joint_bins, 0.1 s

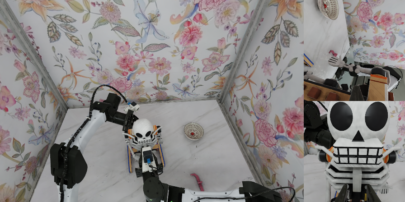R joints 74 81 43 37 67 2, 245 -8 266, 99 13 -1, 13 -99 0, 26. L joints -19 126 119 -65 73 -19, 384 2 244, -22 -93 -28, -8 -27 96, 0. Camera -60 -28 866, 70 -3 -72, -6 -100 -2

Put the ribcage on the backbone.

132 122 128 120 129 130 73 128 128 128 128 128 128 0
